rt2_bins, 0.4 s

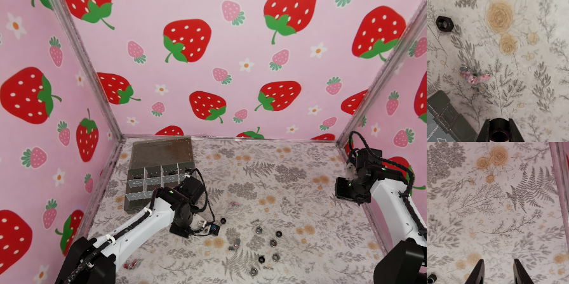R 357 -394 161, 31 -8 -95, -25 -97 0, 31. L 248 148 100, 11 -9 -99, -95 29 -13, 20. Camera -55 53 890, 67 2 -75, 3 -100 0

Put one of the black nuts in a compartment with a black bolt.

0 128 128 128 128 128 128 171 192 197 136 131 125 179 255
